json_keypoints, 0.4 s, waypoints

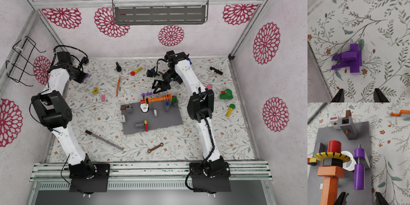R 412 -29 138, -26 68 -68, 96 18 -20, 32. L 541 425 95, 48 8 -87, -44 -84 -32, 37. Camera -42 -35 905, 44 1 -90, -1 -100 -2
{"right": {"points": [444.1, -110.9, 219.7, 387.5, -33.5, 143.0, 437.3, -24.4, 132.8]}, "left": {"points": [484.0, 415.0, 199.7, 529.0, 400.8, 85.7, 553.9, 448.9, 103.9]}}

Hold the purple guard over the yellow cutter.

{"right": {"points": [443.5, -111.1, 219.7, 386.5, -33.9, 143.2, 436.0, -24.9, 132.7]}, "left": {"points": [484.6, 419.4, 193.9, 528.5, 408.2, 79.0, 552.6, 457.6, 98.1]}}
